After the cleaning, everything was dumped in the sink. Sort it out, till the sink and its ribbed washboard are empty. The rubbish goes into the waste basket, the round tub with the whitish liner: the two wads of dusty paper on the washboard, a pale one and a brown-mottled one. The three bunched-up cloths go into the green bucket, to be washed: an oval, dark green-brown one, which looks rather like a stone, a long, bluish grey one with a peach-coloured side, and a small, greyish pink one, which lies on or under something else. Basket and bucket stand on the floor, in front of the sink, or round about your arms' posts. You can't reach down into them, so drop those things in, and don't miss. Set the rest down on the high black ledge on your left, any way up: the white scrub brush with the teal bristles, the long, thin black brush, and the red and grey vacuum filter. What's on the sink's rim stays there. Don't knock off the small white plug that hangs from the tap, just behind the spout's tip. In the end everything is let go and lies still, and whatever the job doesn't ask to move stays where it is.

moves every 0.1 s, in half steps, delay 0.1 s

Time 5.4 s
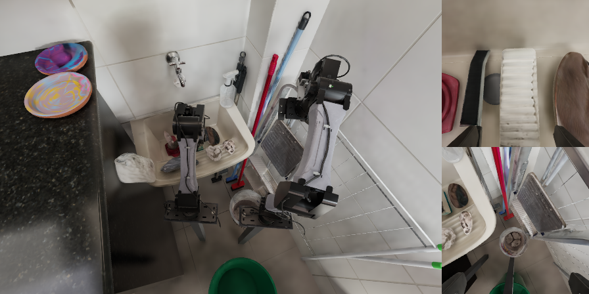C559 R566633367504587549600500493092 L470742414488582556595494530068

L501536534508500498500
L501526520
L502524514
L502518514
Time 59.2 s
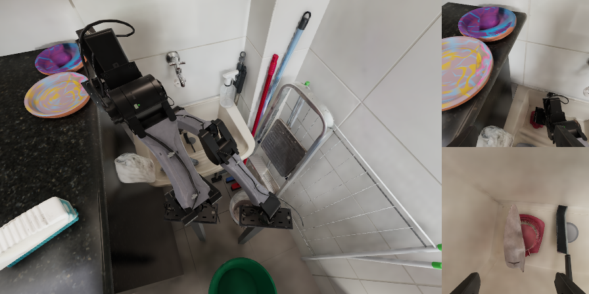C559 R438712403471588537588509547067 L434587351447549570579498561069

R488510508
R490494512506502504500
R490486514506502506500
R490486514506502506500
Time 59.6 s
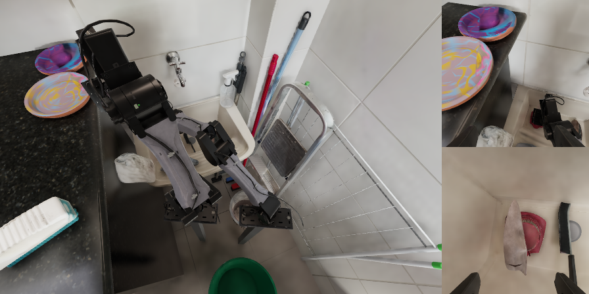C559 R437715402473589537588507547067 L434587351447549570579498561069

R494494508
R498498504
hold
hold
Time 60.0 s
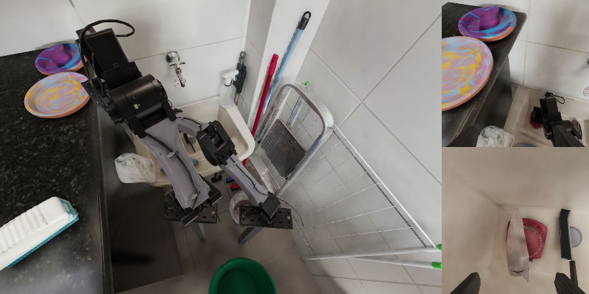C559 R436714404471587539588508546067 L434587351447549570579498561069

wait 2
R502502498
hold
R502502498
R502502498
hold
R500532500
R496562504500496498500
R496562504
R498578502
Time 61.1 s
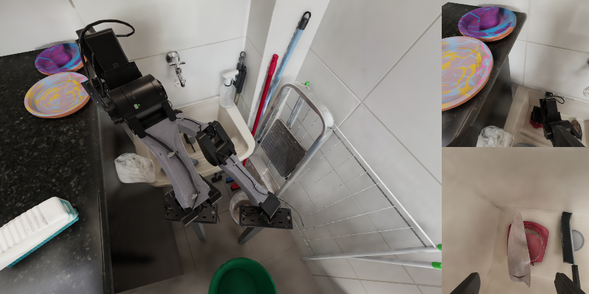C559 R435716405470587540588509546067 L434587351447549570579498561069

R496570504
R490558510
R490536510
R486524512
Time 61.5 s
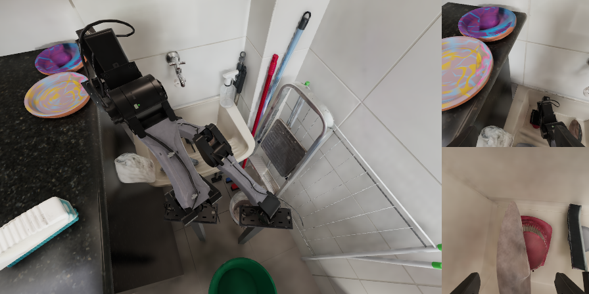C559 R435729404473588538588507546067 L434587351447549570579498561069

R484514513504496504500
R484514515504496504500
R488520510
R492522506
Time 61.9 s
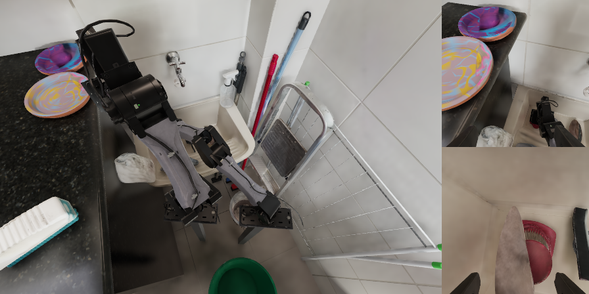C559 R434732406472588539588508546067 L434587351447549570579498561069

R492520504
R492516506
R492514506
R492510506
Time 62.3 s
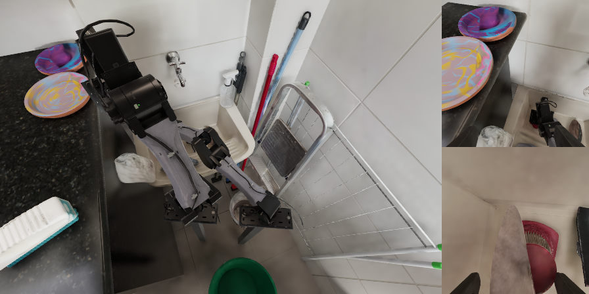C559 R434736406472588539588508546067 L434587351447549570579498561069

R494506504502496500495
R494504504502496500495
R496502502500496500493
R496502504500496500493
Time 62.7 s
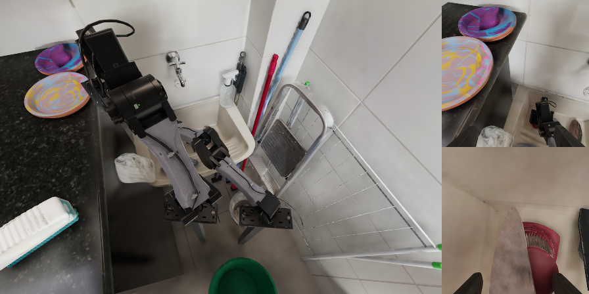C559 R433736406472588539588508546062 L434587351447549570579498561069

R498502502500496500493
R498504500500496500493
R500506496498496498493
R500506496498496500493
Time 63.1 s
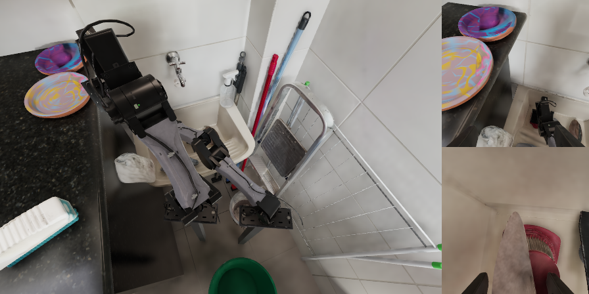C559 R432736407471587540588508547051 L434587351447549570579498561069

R500504498498498500493
R500502496498498500493
R500502496498498500493
R500502496498498500493
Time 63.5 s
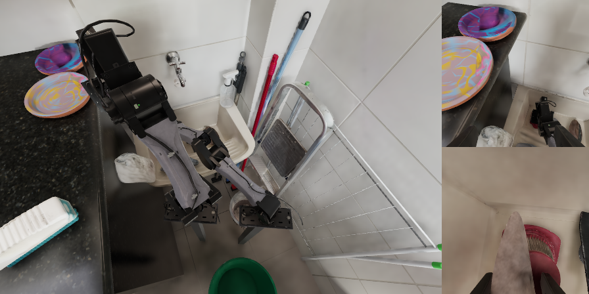C559 R432736407471587540588507547041 L434587351447549570579498561069

R500502496498500500493
R500502498500500500493
R502502498500500500493
R502502498500500500493
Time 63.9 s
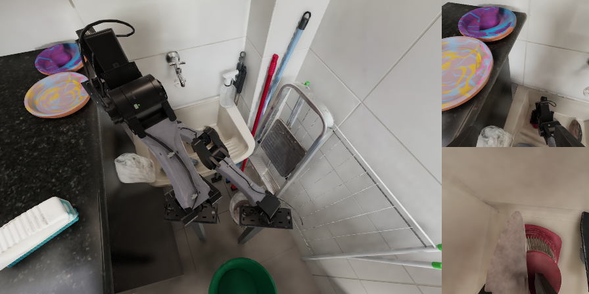C559 R432736407471587539587508548031 L434587351447549570579498561069

R502502498500500500493
R502502498500500500493
R502500500500500500493
R502500500500500500493
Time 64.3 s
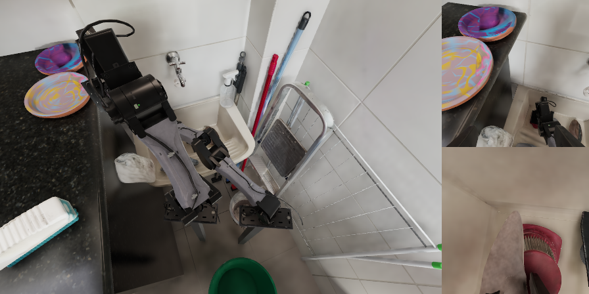C559 R432737407471587539587508548023 L434587351447549570579498561069

R500500498500500500495
R500500498500500500495
R502500498498500498506
R504500498
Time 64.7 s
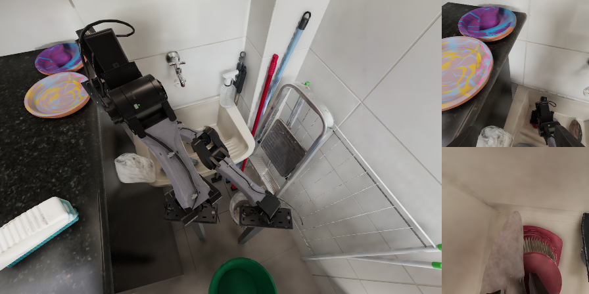C559 R432737407470587540587508548022 L434587351447549570579498561069

R504500496
R504500496
R504500496
R504500496
R502500496
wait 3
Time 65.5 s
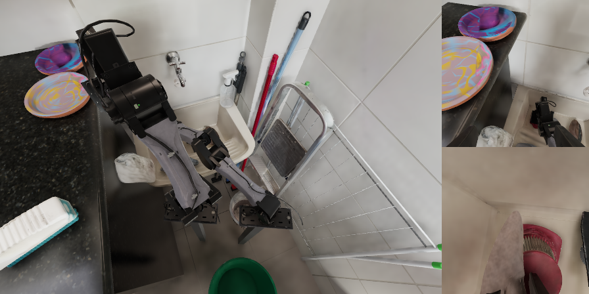C559 R432737407471587539587508548022 L434587351447549570579498561069

hold
R506452492
R515404482
R545376467500504500500
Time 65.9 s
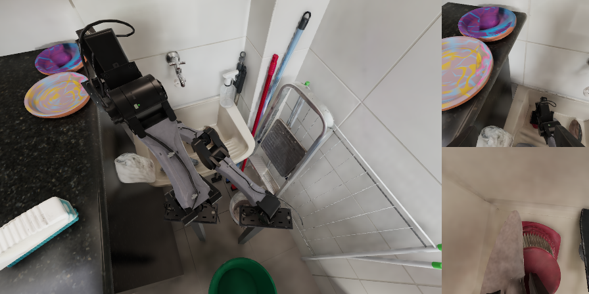C559 R434737405473589537588507548022 L434587351447549570579498561069

R561350468500506502500
R534362489506506510500
R532382499510506512500
R550414498506508508500
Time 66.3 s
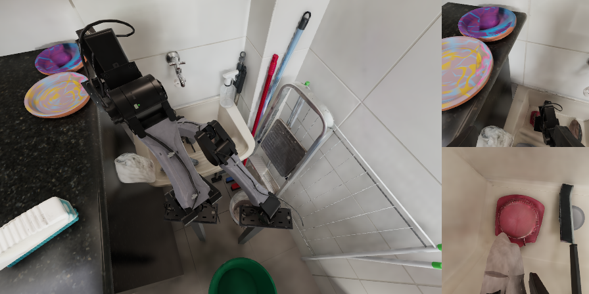C559 R442723398476591533588505548022 L434587351447549570579498561069

R574436488502510504500
R574426494504510508500
R568414498508510510500
R556408504510510512500
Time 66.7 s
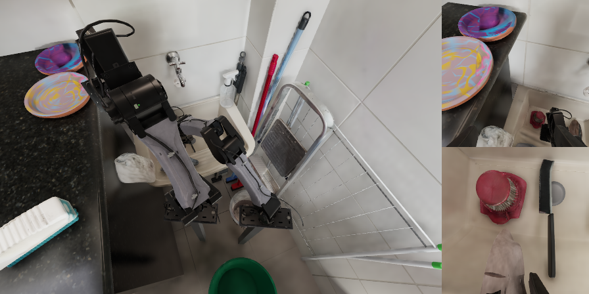C559 R455720392483594528589503545022 L434587351447549570579498561069

R534420511512508514500
R528432509512506514500
R530444505510506510500
R530446503508504510500
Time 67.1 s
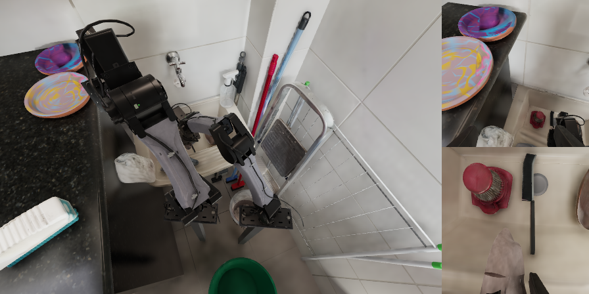C559 R463714390483594528591503542022 L434587351447549570579498561069

R524442511510504512500
R520442511512504512500
R516446511512504510500
R514450508512502510500
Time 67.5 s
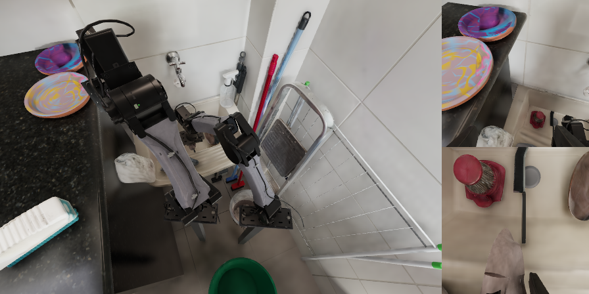C559 R468712388484595527592504540022 L434587351447549570579498561069

R512452510510502508500
R516454511510502508500
R516452511510502508500
R512454508510502508500
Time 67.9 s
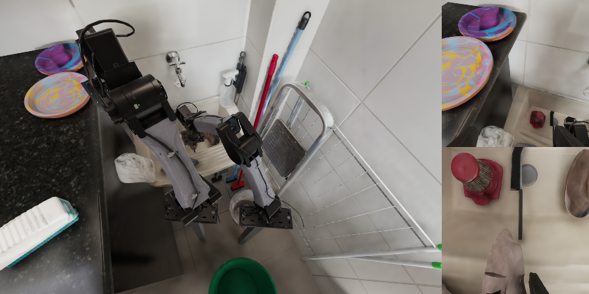C559 R470711388484595527592504539022 L434587351447549570579498561069

R508456508510502508500
R504460510510502508500
R504462508510502508500
R504464508510502508500
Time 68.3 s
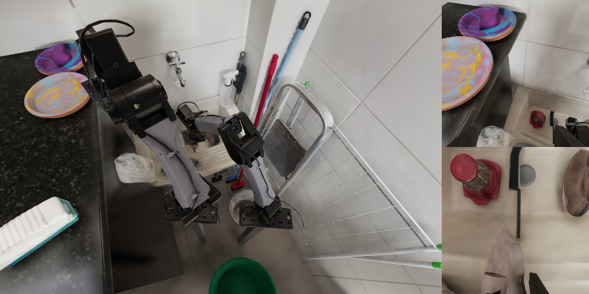C559 R471710388484595528592504539022 L434587351447549570579498561069

R504462508510502508500
R500462514510502508500
R495470516510502508500
R494488512506500506500
